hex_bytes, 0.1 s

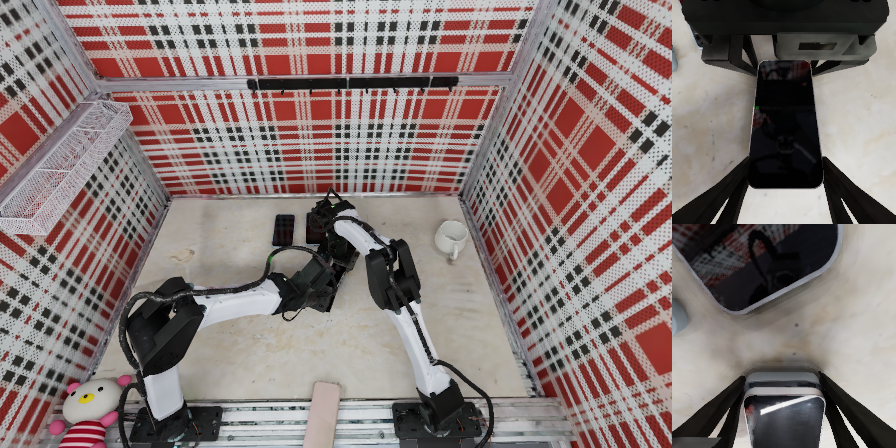R 0 866 548, -1 100 -1, 92 1 -40, 74. L -46 831 436, 24 83 51, 91 -2 -41, 71. Camera 881, 0 77 64, 100 0 0

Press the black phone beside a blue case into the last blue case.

7E77F680D7FB7DF80046E7F180381B80080080060C
